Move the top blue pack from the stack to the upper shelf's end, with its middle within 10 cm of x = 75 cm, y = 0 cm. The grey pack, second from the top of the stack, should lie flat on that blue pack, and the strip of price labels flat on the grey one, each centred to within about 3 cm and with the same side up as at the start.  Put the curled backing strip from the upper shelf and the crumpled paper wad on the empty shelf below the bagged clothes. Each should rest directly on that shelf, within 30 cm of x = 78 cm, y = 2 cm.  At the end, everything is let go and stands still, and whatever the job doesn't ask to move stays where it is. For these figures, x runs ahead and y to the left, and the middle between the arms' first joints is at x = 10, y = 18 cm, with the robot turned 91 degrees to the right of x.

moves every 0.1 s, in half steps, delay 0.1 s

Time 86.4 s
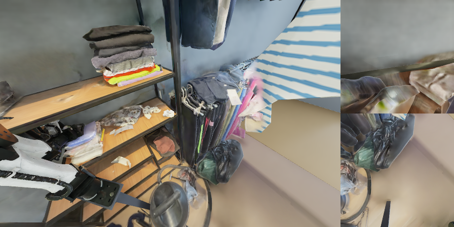C542 R630544293510588546598500479094 L354589338477529593595487527083

L519500498500514500500
L518500500502512501500
L513498500502510501500
L513496501501510503500
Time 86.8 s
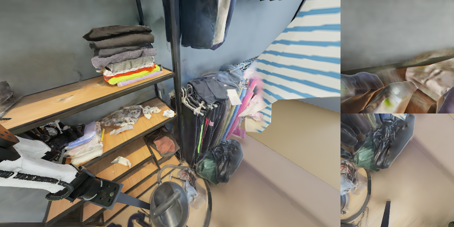C542 R630544293510588546598500479094 L355590337479530593596486526083

L513494501503510504500
L510494502503510504500
L508494502503508504500
L505494503501506503500
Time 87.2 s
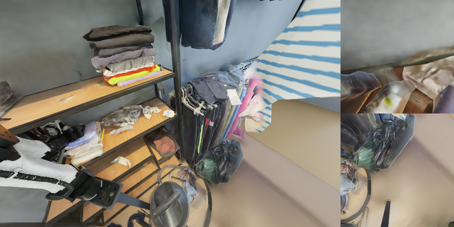C542 R630544293510588546598500479094 L356590337482530594596486523083

L503496504
L499496502
L497494501
L497494501
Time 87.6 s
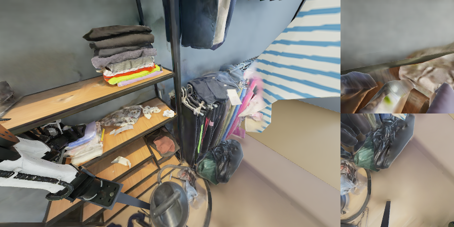C542 R630544293510588546598500479094 L357590337484529594597486521083

L495494502
L495494502
L495494502
L495494502
L495494502
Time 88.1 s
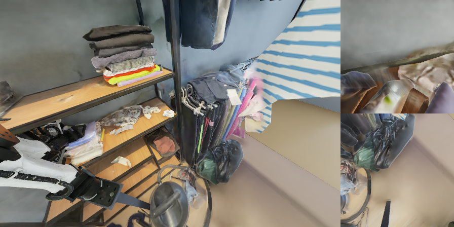C542 R630544293510588546598500479094 L357590337484530594597486521083

L495494502
L495494502
L497494501
L497496501
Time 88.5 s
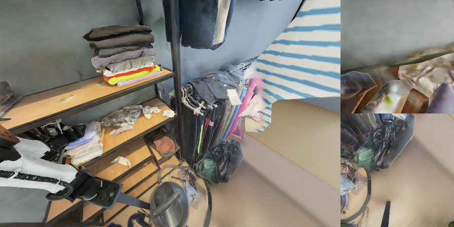C542 R630544293510588546598500479094 L357590337484530594597486521083

L497496501
L497496501
L497496501
L497496501
L496498505501500503495
L497498507499502502495
L498500510496504503494
L497504512495506502494
L497510512493508501494
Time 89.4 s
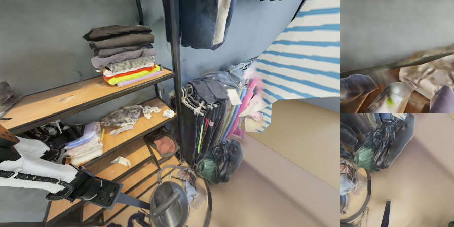C542 R630544293510588546598500479094 L357589338484529594597486521077

L500514513491508500494
L505516513490510498494
L508514515492510498494
L507516514492510498494
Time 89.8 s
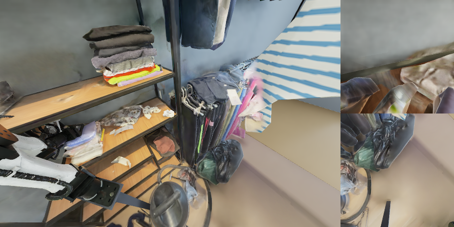C542 R630544293510588546598500479094 L355589339486532594597487519067

L508518515490510498495
L508518511492510498500
L510516507492508498500
L509516504495506497500
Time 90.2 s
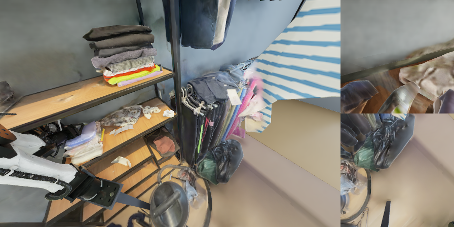C542 R630544293510588546598500479094 L355590341489534593598488516062

L509514504496504498500
L509514504
L509514504
L507512503
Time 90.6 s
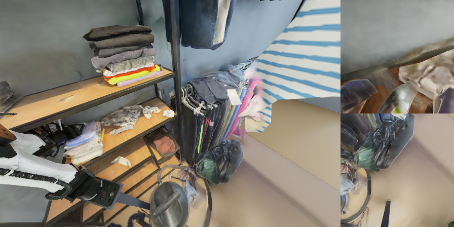C542 R630544293510588546598500479094 L356590341489535593598488516062

L505510503
L504508502
L503506499
L503504499
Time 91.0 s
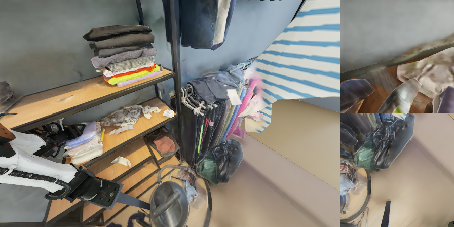C542 R630544293510588546598500479094 L356591341490536593598488515062

L503504499
L503504499
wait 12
L498502499
L496502498499496497500
L496502500499494497495
L494502499499494497495
L492502498499492497495
L490502498499492497495
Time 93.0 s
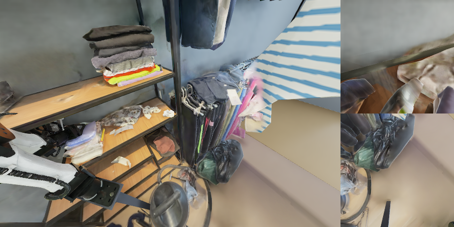C542 R630544293510588546598500479094 L356591342490536593598488515057

L490502498499490497495
L490502498498490499495
L490502498498490499495
L490502498498490499495
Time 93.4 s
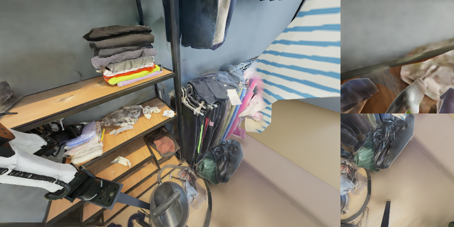C542 R630544293510588546598500479094 L355591342488536592598488518051

L488502497501490498495
L488502497501490498495
L489502495500490500495
L489502495498490499495
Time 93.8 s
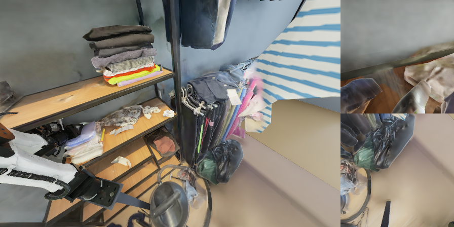C542 R630544293510588546598500479094 L354591342485537592597488521044

L489502495497492501495
L488502492497492501495
L486502491496490503495
L486504491496490503495
